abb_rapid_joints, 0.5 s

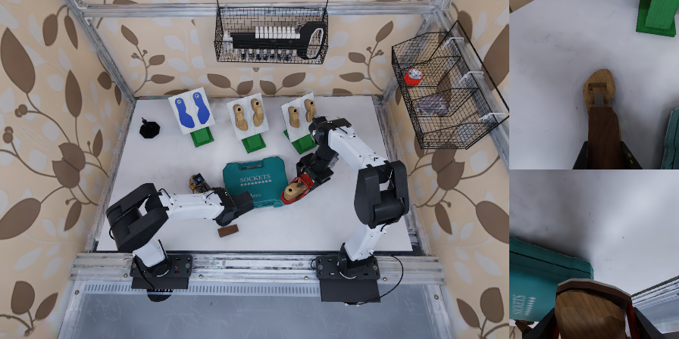R joints 14 104 78 -75 -19 64, 268 -181 111, -24 28 -93, -78 -63 1, 61. L joints -59 97 49 -51 -54 -102, 237 177 77, 63 50 -59, 62 -79 0, 25. Camera -122 -27 947, 47 3 -88, 1 -100 -2
T_ROB_R: MoveAbsJ [14.3,103.6,78.5,-74.5,-19.1,64.3], vmax, fine, tool0;
T_ROB_R: g_MoveTo 60.9;
T_ROB_L: MoveAbsJ [-59.3,97.4,48.6,-50.6,-53.6,-101.8], vmax, fine, tool0;
T_ROB_L: g_MoveTo 25.4;

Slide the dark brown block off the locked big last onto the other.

T_ROB_R: g_MoveTo 20.4;
T_ROB_L: MoveAbsJ [-55.4,97.1,45.6,-43.7,-54.1,-96.3], vmax, fine, tool0;
T_ROB_L: g_MoveTo 0.0;
